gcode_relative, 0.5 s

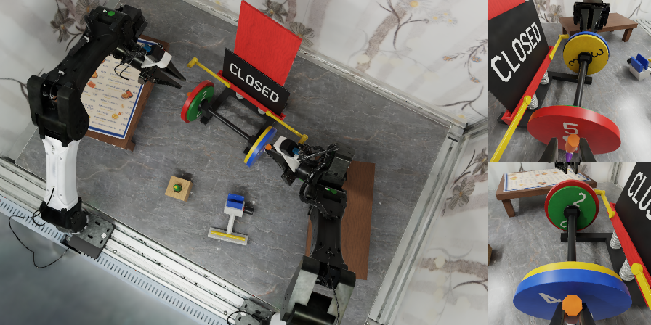R 407 -87 122, 14 93 -34, 99 -15 0, 13. L 452 208 156, 1 -94 -34, -100 -2 2, 20. Camera 203 -118 1022, 16 9 -98, 46 -89 -1

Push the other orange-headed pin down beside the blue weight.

T1 G91 G1 X0.0 Y0.4 Z-11.7 A0.0 B0.0 C0.0 S0.0
T2 G91 G1 X0.0 Y0.0 Z0.0 A0.0 B0.0 C0.0 S20.1
